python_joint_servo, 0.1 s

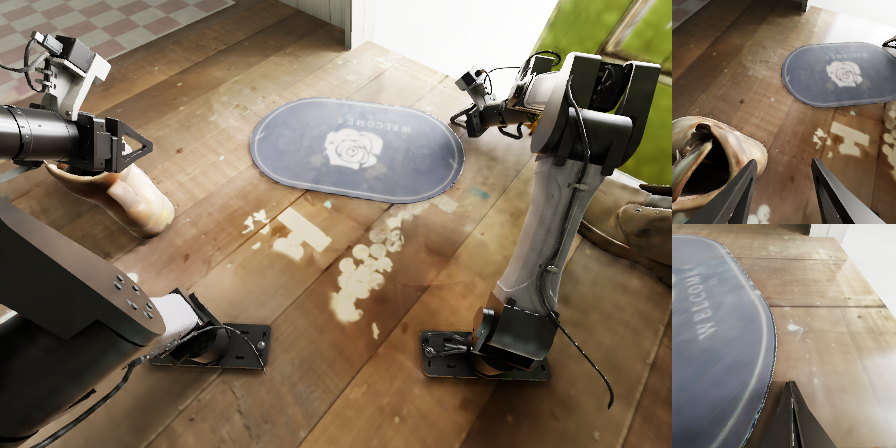R joints -17 142 106 -23 -44 -52, 575 -278 13, 57 56 -60, 73 -69 4, 0. L joints 46 67 70 -68 39 53, 244 333 238, 67 -20 -71, -28 -96 1, 58. Camera -81 -4 546, 52 5 -85, 4 -100 -3
right.servo_j([-0.293, 2.476, 1.857, -0.393, -0.777, -0.911])
right.gripper.move(0.000)
left.servo_j([0.801, 1.161, 1.215, -1.187, 0.686, 0.924])
left.gripper.move(0.058)

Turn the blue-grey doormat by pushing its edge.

right.servo_j([-0.258, 2.422, 1.736, -0.371, -0.735, -0.888])
